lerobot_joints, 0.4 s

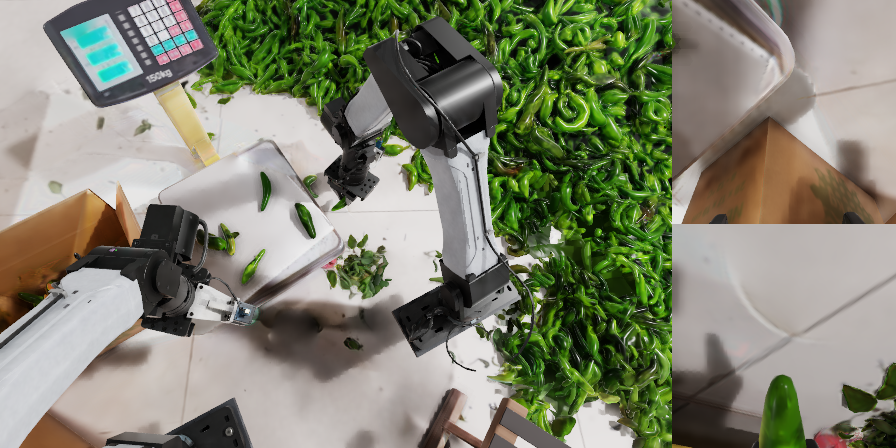R joints 3 127 60 -26 -10 67, 316 -204 82, -5 17 -98, -90 -43 -2, 17. L joints -31 86 42 -44 -10 98, 209 159 208, 11 14 -98, -77 64 0, 52. Camera -1 -19 830, 34 -17 -93, -46 -89 -1
{"right_j1.pos": 3.2, "right_j2.pos": 126.9, "right_j3.pos": 59.9, "right_j4.pos": -25.8, "right_j5.pos": -9.6, "right_j6.pos": 66.8, "right_grip.pos": 18, "left_j1.pos": -31.1, "left_j2.pos": 86.1, "left_j3.pos": 42.0, "left_j4.pos": -44.3, "left_j5.pos": -9.9, "left_j6.pos": 98.2, "left_grip.pos": 55}

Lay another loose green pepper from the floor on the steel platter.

{"right_j1.pos": 4.4, "right_j2.pos": 115.8, "right_j3.pos": 63.9, "right_j4.pos": -42.8, "right_j5.pos": -9.8, "right_j6.pos": 68.0, "right_grip.pos": 14, "left_j1.pos": -31.2, "left_j2.pos": 84.2, "left_j3.pos": 40.8, "left_j4.pos": -45.4, "left_j5.pos": -10.1, "left_j6.pos": 99.7, "left_grip.pos": 56}
